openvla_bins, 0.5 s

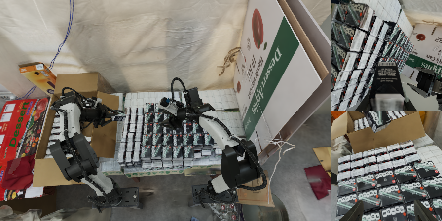R -11 36 881, -81 19 56, 21 -79 58, 67. L -242 25 883, 73 4 68, 49 -73 -48, 32. Camera 967, 0 -49 -87

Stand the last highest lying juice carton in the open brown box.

163 145 121 120 157 158 184 98 129 132 104 94 109 70
